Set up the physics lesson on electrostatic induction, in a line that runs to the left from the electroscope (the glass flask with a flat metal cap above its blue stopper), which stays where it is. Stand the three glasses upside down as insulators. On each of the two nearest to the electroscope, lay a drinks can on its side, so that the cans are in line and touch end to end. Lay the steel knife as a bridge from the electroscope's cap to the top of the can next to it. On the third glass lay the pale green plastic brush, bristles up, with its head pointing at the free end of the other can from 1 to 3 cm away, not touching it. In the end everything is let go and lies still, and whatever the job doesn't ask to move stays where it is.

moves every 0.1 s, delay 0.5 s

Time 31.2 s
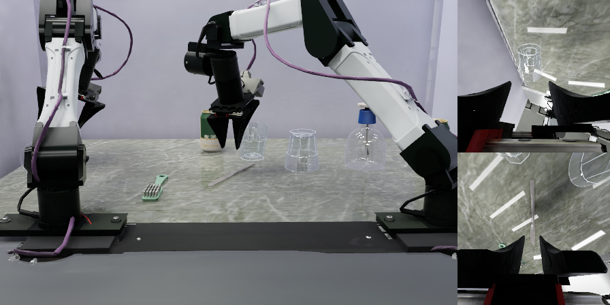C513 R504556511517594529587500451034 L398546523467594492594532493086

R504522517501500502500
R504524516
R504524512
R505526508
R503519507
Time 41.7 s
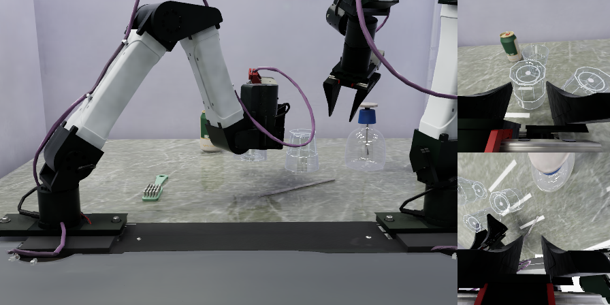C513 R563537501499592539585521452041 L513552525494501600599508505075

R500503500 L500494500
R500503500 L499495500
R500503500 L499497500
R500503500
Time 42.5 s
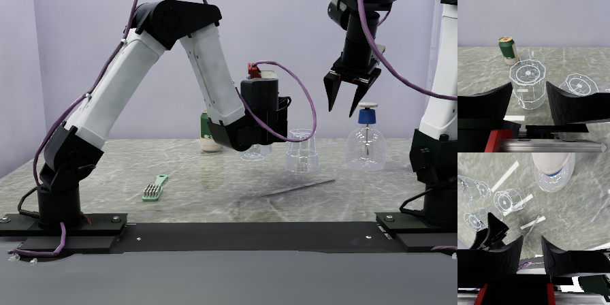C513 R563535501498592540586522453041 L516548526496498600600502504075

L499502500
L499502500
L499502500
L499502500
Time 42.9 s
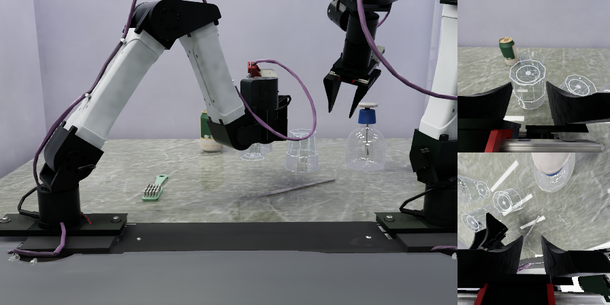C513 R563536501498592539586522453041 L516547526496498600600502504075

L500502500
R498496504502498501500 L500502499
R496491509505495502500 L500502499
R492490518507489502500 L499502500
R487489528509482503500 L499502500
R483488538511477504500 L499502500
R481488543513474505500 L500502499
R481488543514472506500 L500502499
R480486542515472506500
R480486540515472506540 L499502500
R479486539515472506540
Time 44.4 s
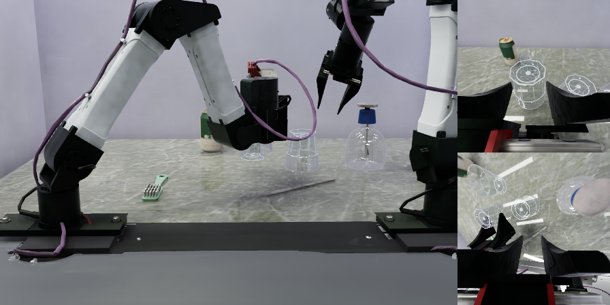C513 R557535515481588544594529483046 L516547526496498600600502504075

R482489532516473507500
R482489532516473507500
R483490531517472508500 L501501500501500499490
R484491530517471509500 L502501500
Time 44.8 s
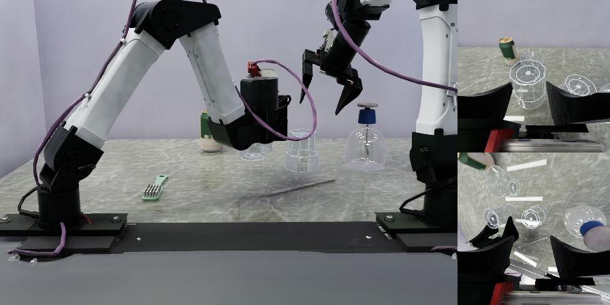C513 R553535525466583545594534510085 L516547526496498600600502504075

R484492529518471509500 L503510499502500499490
R484492529519470510500 L503519498503501499490
R484493528520470510500 L504528497
R484493527520469511500 L503535496
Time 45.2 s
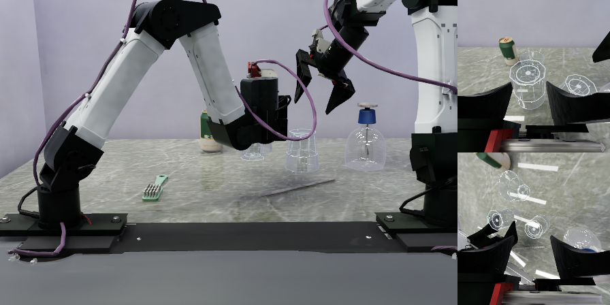C513 R549536532453577542588536532085 L516547526496498600600503504075

R485495526520470512500 L502530497
R485496524521470512500 L502521498502500499490
R486498520520470513500 L501512499
R485498519521471513500 L502508500
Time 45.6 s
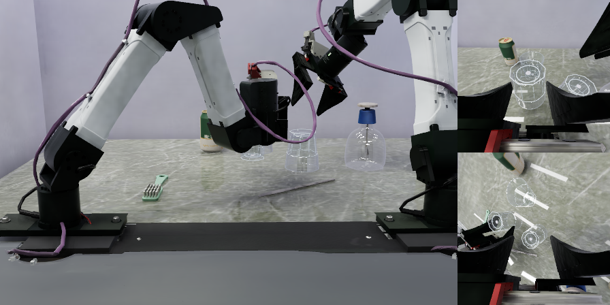C513 R546538540439570537575537555085 L516550525496496600600503504075

R486498516521472513500 L502505500
R487500511519473513500 L502504500
R487501507518474513500 L502504500
R488501505517476513500 L502505500
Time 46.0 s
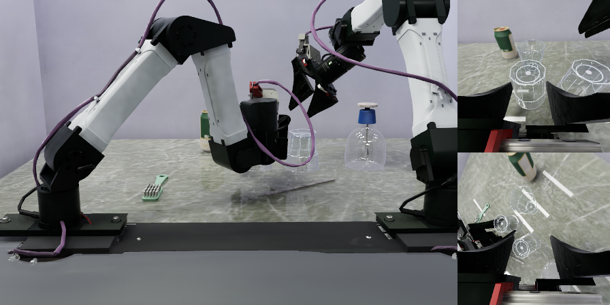C513 R544541546428562530559534573085 L516558525497497600600505503075

R488501501515478513500 L502505500
R489500498514480513500 L502505500
R489498497513482513500 L502504500500500499514
R490497495512483512500 L500504500499500499513
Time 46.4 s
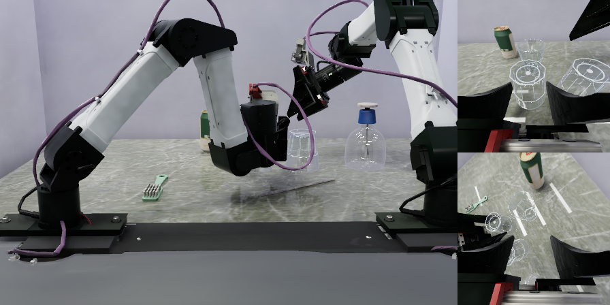C513 R540545554416551520536523591085 L516558525497496600600504503075

R490497494511485512500 L502493496500500498512
R490497494510486512500 L504483493501500496500
R492495492507489511500 L504482493502500496500
R492495493506491510500 L502482487501500496500
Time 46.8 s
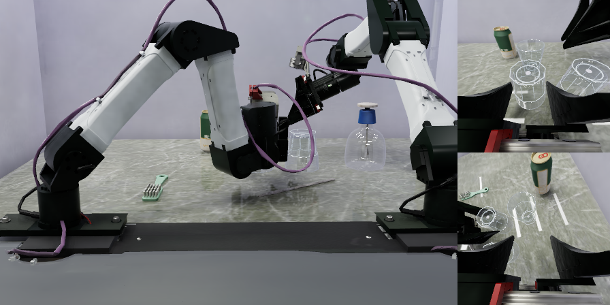C513 R537549555411543511518513597085 L516558525497494600600503503075

R492495492504492509500 L499483485501499497500
R492494493504492509500 L496483483
R492496492502493509500 L496484483
R493496492501494509500 L495485488
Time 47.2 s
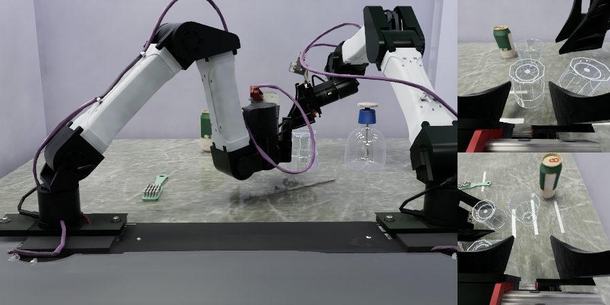C513 R536552555408538504507505600085 L518559523498494600600503503086

R493495491500495508500 L494486492500498499500
R493495492499496508500 L493488493
R493497492499496508500 L493490493
R493498492498496508500 L493493492499499501500
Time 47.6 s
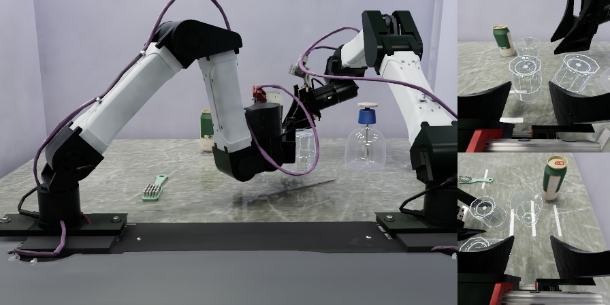C513 R535553555407537501502500600085 L519558518498495600600502502086

R493499492498496508500 L494494492
R493498492498496507500 L494492494
R493494493498497507500 L495490496
R493490494499497507500 L496489498
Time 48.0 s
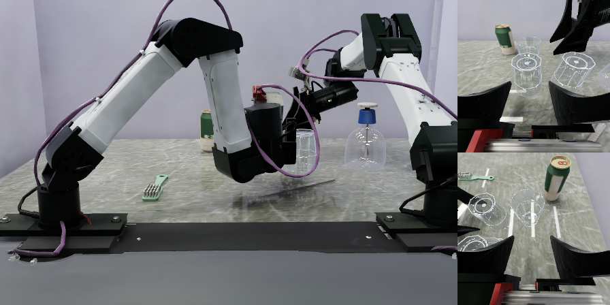C513 R535554554407536500500499600085 L518558516497495600600502503086

R493488495499498507500 L496488499
R494488496499498508500 L496488499
R494488496499498508500 L497489499
R494489495499498507500 L498492500
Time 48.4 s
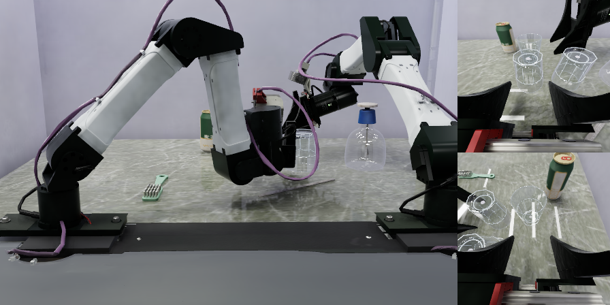C513 R535557553406535499499500600085 L518559514497496600600504503086

R495492496499498505500
R497494497500499503500 L499503500
R499497499 L499505500
L499504500
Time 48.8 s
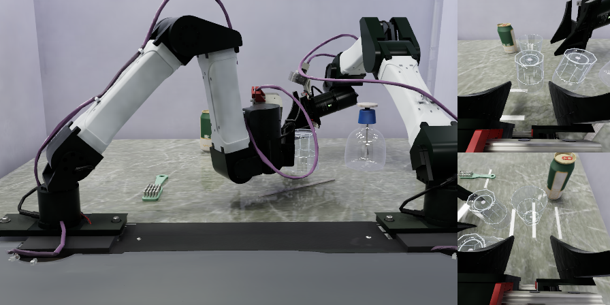C513 R534557553406534498498500600085 L517558514497495600600503503086

L500504500
L500503500
L500503500
L500502500
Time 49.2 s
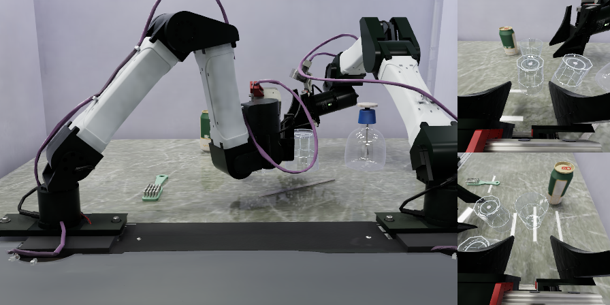C513 R533554552404529497497501600085 L517556514496495600600501504086

hold
hold
hold
hold
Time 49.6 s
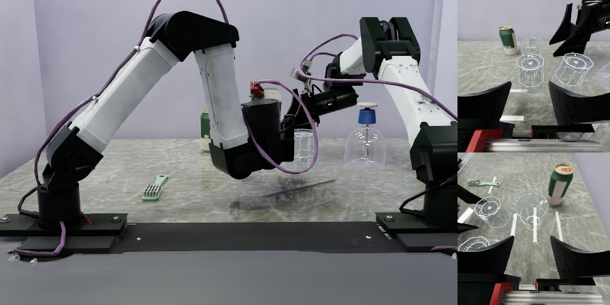C513 R533554552404529497497501600085 L517556514497495600600502504086

hold
R501498501
R497500501
R493502500
R483505500
